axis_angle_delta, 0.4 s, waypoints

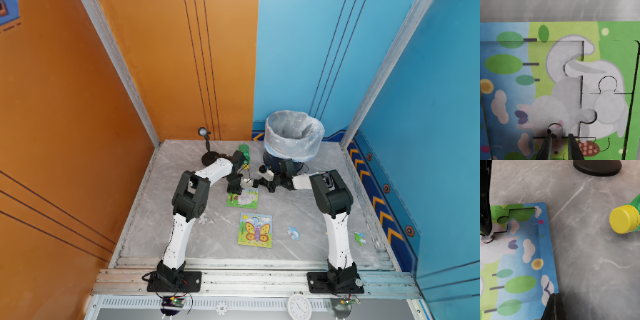R 452 -39 18, 24 83 -51, 96 -27 1, 0. L 389 62 23, -3 -23 -97, -99 12 0, 13. Camera -122 48 897, 64 1 -77, 1 -100 -1

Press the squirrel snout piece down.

right position: -0.4 -0.4 -1.3; rotation: -0.56 0.75 -0.35 2.7
left position: 0.0 0.5 -1.7; rotation: 0.86 0.47 0.20 2.6; gripper: 0.0
